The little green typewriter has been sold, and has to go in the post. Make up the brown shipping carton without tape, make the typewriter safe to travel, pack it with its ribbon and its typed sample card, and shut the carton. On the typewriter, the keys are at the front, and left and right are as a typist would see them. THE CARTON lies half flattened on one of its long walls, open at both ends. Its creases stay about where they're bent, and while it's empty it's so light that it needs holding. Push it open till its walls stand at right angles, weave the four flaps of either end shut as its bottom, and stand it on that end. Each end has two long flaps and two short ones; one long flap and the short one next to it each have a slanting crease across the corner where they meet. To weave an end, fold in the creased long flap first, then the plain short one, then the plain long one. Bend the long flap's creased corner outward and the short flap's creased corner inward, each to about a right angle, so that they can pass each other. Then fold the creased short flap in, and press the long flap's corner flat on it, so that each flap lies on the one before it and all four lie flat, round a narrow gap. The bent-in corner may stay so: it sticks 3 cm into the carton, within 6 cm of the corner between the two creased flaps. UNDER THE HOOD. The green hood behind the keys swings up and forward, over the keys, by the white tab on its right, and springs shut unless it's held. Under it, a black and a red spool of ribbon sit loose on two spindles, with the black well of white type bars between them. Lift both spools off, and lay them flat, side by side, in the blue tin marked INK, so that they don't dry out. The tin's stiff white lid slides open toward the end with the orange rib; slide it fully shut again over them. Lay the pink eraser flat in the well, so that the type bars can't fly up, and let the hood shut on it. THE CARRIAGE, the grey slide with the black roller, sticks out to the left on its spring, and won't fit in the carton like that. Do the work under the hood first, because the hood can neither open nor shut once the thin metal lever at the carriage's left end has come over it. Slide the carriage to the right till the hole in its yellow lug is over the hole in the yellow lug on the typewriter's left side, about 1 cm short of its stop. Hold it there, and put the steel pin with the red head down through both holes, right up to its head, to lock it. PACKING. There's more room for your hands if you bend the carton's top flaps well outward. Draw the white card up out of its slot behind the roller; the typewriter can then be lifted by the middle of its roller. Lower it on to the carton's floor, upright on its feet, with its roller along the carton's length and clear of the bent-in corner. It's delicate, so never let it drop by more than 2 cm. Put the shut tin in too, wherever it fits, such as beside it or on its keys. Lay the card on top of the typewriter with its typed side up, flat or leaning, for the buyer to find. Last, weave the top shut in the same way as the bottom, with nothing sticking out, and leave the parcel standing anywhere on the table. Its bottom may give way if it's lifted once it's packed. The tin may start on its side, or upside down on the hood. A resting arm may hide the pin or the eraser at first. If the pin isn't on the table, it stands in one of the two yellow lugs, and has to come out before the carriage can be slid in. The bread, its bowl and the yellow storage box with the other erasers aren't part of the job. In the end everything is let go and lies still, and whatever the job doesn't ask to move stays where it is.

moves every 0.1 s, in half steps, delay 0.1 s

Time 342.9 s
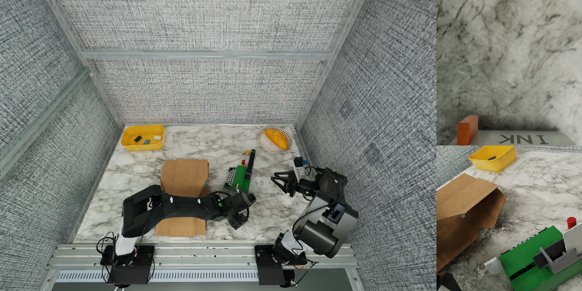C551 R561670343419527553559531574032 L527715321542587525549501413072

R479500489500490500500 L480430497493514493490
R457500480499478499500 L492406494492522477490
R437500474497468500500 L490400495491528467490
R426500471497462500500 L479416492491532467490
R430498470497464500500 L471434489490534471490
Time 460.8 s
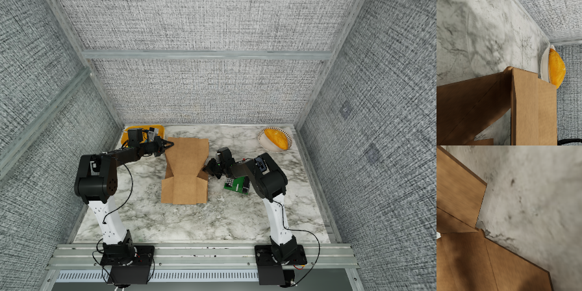C551 R484718382426559531556581480000 L444689401578539549543410502002

R516522493493504493500 L500474439497506491498
R516522493493504493500 L502476438499506493498
R516522493493504493500 L503480439499508493498
R516522493493504493500 L504488458499508493498
R516522493493504493500 L504494463500506494498
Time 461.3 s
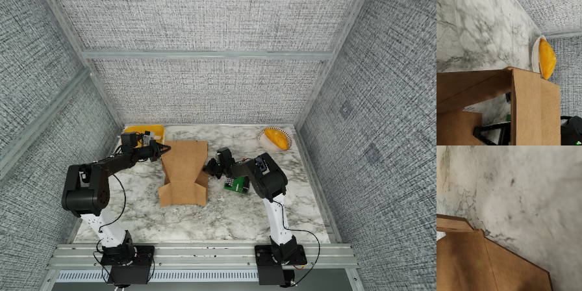C551 R484718382426559531556581480000 L443684390579537549542409502002

R516522493493504493500 L505496465500506494499
R516522493493504493500 L505498462500506494499
R517522495493504493500 L507498469499506496499
R516522493493504493500 L506500475499506496499
R517522495493504493500 L506502478499506496498
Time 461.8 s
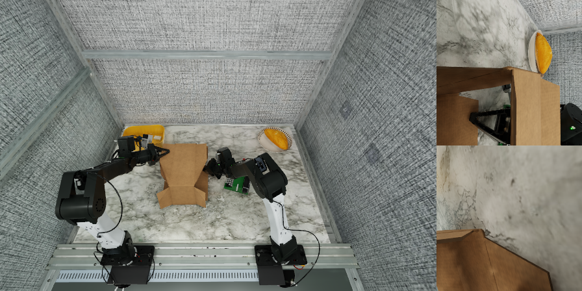C551 R484718382426559531556581480000 L443683385579536549540408501002

R516522493493504493500 L505502476499506496499
R517522495493504493500 L506502475499506496499
R517522495493504493500 L508502479499506496499
R516522493493504493500 L508502485499506496499
R516522493493504493500 L506502492499506496499
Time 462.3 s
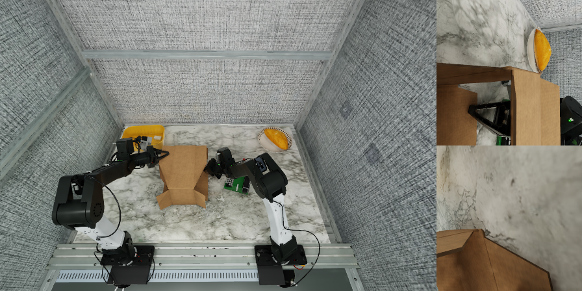C551 R484718382426559531556581480000 L443682381580535549540408501002

R517522495493504493500 L504502493499506496499
R517522495493504493500 L506502495500506497499
R517522495493504493500 L506502495500506497499
R516522493493504493500 L506504495499506496499
R516522493493504493500 L506502495500506497499
R516522493493504493500 L506502495500506497499
R516522493493504493500 L506502495500506497499
R517522495493504493500 L506502495500506497499
R517522495493504493500 L504502496
R517522495493504493500 L503502497
R517522495493504493500
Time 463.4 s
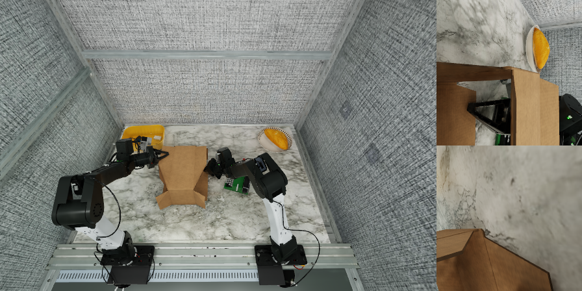C551 R484718382426559531556581480000 L443683381581534548539408501002

R516522496493504493500
R516522496493504493500
R517522495493504493500
R516522496493504493500
R517522495493504493500
R516522496493504493500
R516522496493504493500
R517522495493504493500
R519496496492504491500
R521472496492504491500
R537452487489504491500
R550432480490502493500
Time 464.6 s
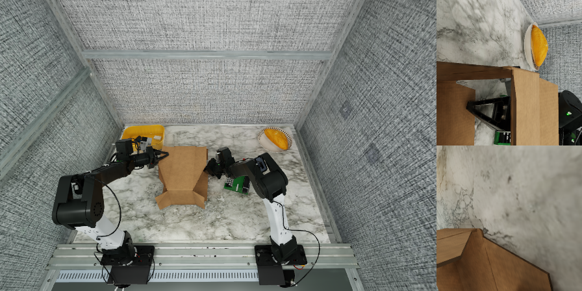C551 R485718380428563529558578476000 L444683380583533546537407500002

R560400482501502499500 L497500506
R563366491514502506500 L490500512498490504499
R548320518536510518500 L484500515498488504498
R517326544545508524500 L485500514498488504498
R493346556547504524500 L487500515498488504498
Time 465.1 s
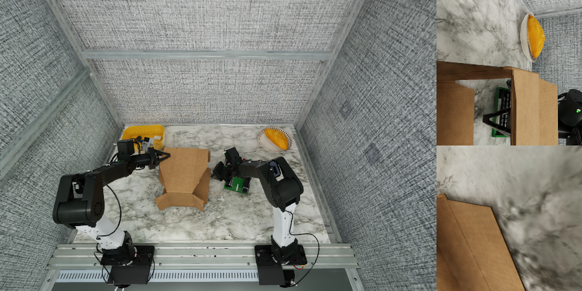C551 R496710370433570524562571467000 L445683379584533543537407498002

R493332562554508528500 L490500512498490504498
R493350559550508527514 L493498510500492503498
R493352559549508525510 L494498505
R487362565547506524507 L499496501
R493350551559512530500
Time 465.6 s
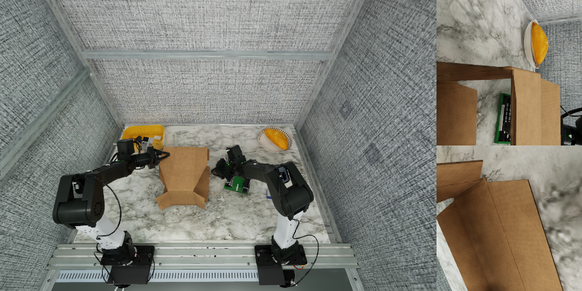C551 R497704370431567528560574470010 L444683380582534546538408500003

R493354548556510530500
R493354551554510528500
R484356565550506527500 L502500496
R484366562546504525500 L502500496
R489346546557510531500 L502500496
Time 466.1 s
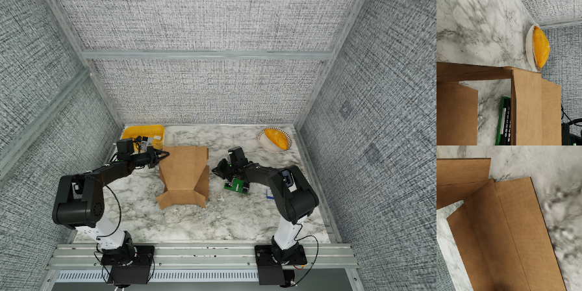C551 R498702369431564535557577472010 L444683381581535548539408501003

R490346545557510531515 L502500496
R489358541554508528515 L503500494
R489358532557510531509 L503500494
R494356517563516534500 L502500496
R493360507564516536518 L502502496
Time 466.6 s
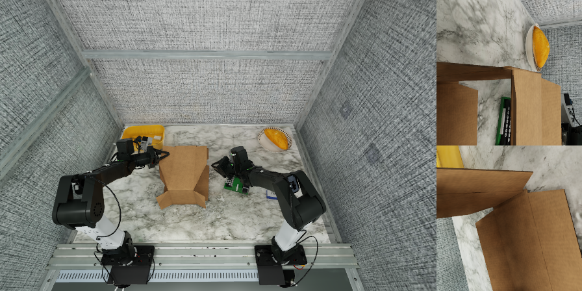C551 R499694369429553547550584480024 L444683381581535548539408500003

R485354514567516536517 L502502496
R484362529558512533509 L502502496
R481374535549510528500 L503502497
R481380538542506524500 L503502497
R476390536538502522500 L503502497
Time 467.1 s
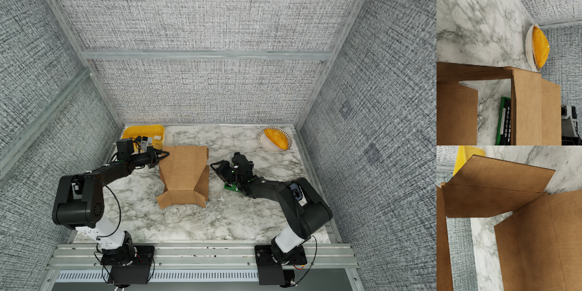C551 R498689368430542557544589489041 L444682381581534548539408500003

R474396533533500521500 L502502496
R471400536533500521500
R469400537532500519500
R475402535532500519500
R481400535532502519500
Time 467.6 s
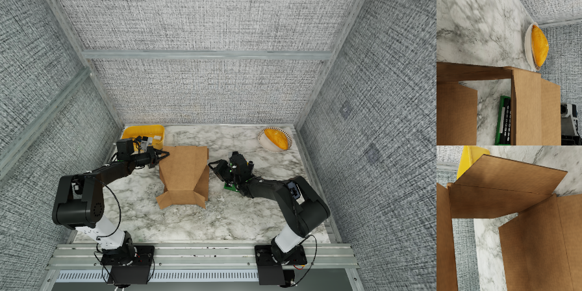C551 R495689368429541557544589490041 L444682381581534547539408500003

R484400532532502519500
R485402531532502519500
R485402531532502519500
R485402531531500521500
R485408528529500519500
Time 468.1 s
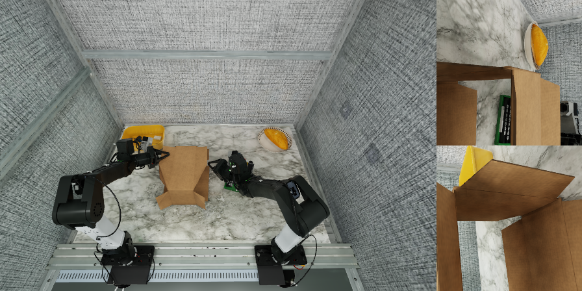C551 R495686370429538559542590493041 L444682380581534547539408500003

R488422519525500515500
R494442511519500512500
R497454508515500510500
R497460506513500507500
R498474504508500506500
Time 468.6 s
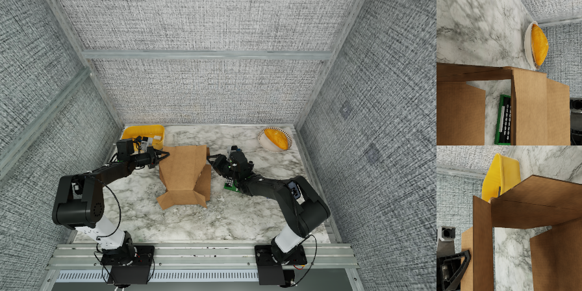C551 R493679372427529562537593501041 L444683380581534547539408500003

R500486503
hold
R503514497
R502516496494500497500
R502516496494500497500
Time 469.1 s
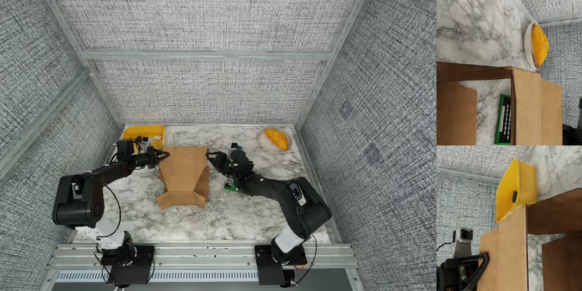C551 R493675373426524563535594504041 L444683380581534547539408500003

R503516497494500497500
R503516497494500497500
R503514497
R500512497
R500510497
R500508497
R501506499
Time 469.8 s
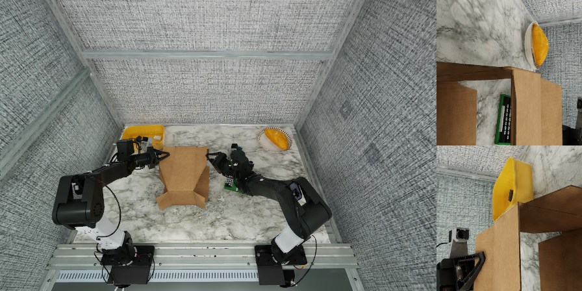C551 R493676372427526563535593503041 L444683380581534547539408500003

R500504500
R500504500
R499504499
hold
R500504500
R501504501
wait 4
R495514510499504493500
R489524521498506489500
R472520537500506492500
R455504548504504496500
R443496551507500499500
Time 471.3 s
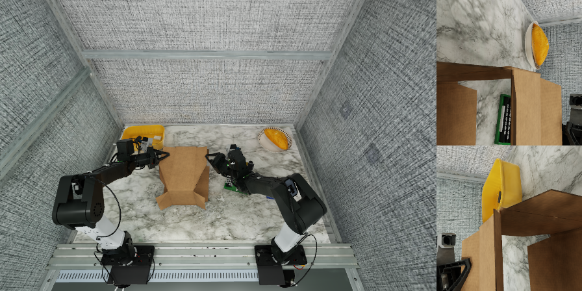C551 R490681376429531563539592499041 L444683380581534547539408500003

R445494549508500500500
R464494534507500499500
R480490519507502499500
R491484511508502500460
R493482510508502500460
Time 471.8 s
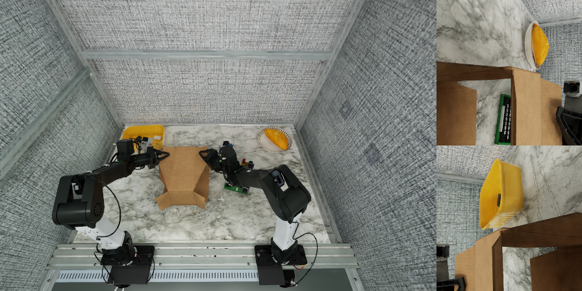C551 R484683381428531563539592499020 L444683380581534547539408500003

R491482508507500502479
R500506503
R501504504
R501504504
R507506510497502494498 L505496509499502499498
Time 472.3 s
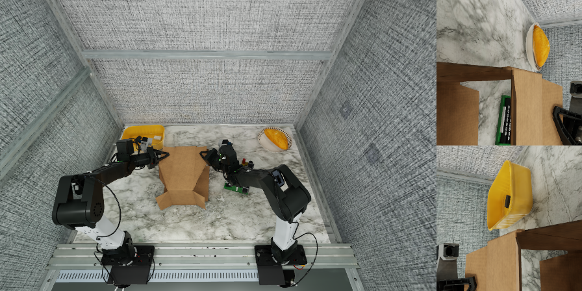C551 R483680382427528563538592503002 L444683380581535547539408501003

R514508515495502494498 L508494514497502500498
R515502524494502497498 L513490529500502500498
R513500529497500500498 L517492539503502500498
R513514529496502501498 L517508536
R513528523 L513524529499502501498
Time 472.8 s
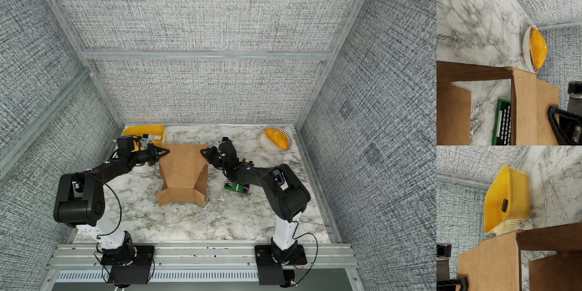C551 R484680386429530563541591503002 L445681384581535547539408500003

R505520514497500503498 L507518516500502500524
R498508510 L501510504500500500524
R498508504 L500510500500500500518
R501508501 L500512500
R504508502 L482506475496506498500
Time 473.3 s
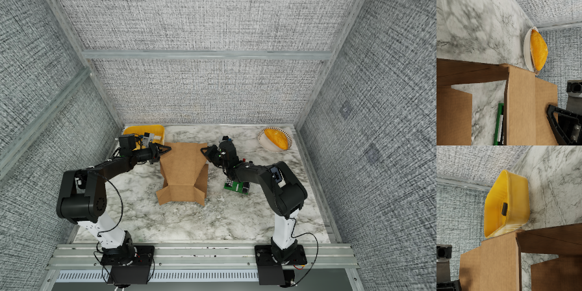C551 R484680388428529564539592503002 L445681386581534547539408500026

R506508503 L463502452492512497500
R506508503 L469500450492512497500
R506508503 L458488446494508500500
R503508500 L455480444496506501500
R503508500 L459480448499506501500
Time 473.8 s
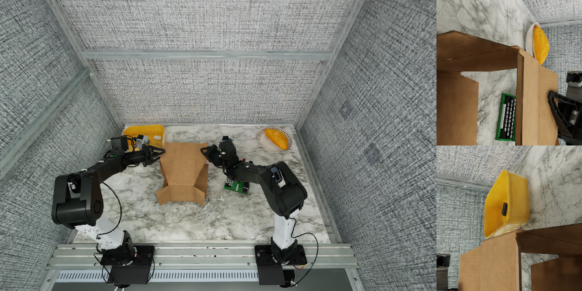C551 R484680388428529564539592503002 L437680379582536545539408502026

R501508499 L461484435496506504500
R503508500 L470492421491508505500
R501508499 L479502407486510505494
R501508499 L484506402484510507494
R501508499 L497512401481512507489
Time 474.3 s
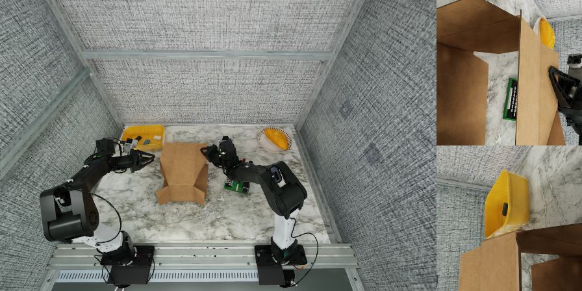C551 R484681388428528564539592503002 L428676368579542544545411504021

R501506499 L504518400480512505492
R503508497 L509520398480512505491
R503506497 L509526398479512506495
R503506497 L511530398477514505489
R503506497 L514530399477514505492
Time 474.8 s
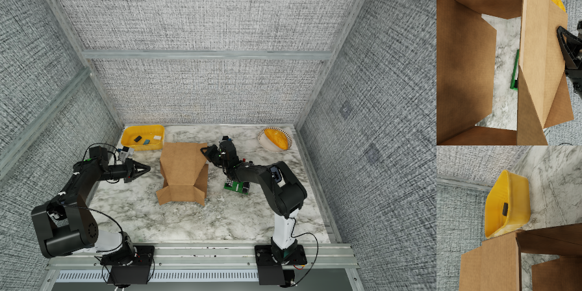C551 R484681388428528564539592503002 L429676352579548537550413506000

R501506499 L518532400476516504500
R501506499 L521532400477516502500
R501506499 L527532406477516502500
R501506499 L529532415477514499500
R500506497 L528526430480512499500
